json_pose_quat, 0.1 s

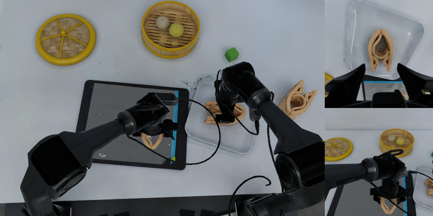R 306 -208 77, -1 0 -100, -100 6 1, 85. L 241 6 33, 0 0 -100, 4 100 0, 68. Camera 3 26 901, 34 -6 -94, -3 -100 5
{"right": {"position": [0.306, -0.208, 0.077], "rotation": [0.005, 0.684, -0.729, -0.006], "gripper": 0.085}, "left": {"position": [0.241, 0.006, 0.033], "rotation": [0.001, -0.020, -1.000, 0.000], "gripper": 0.068}}

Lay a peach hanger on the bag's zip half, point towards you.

{"right": {"rotation": [0.005, 0.684, -0.730, -0.005], "gripper": 0.086}, "left": {"position": [0.239, 0.007, 0.020], "rotation": [0.005, -0.020, -1.000, -0.004], "gripper": 0.062}}
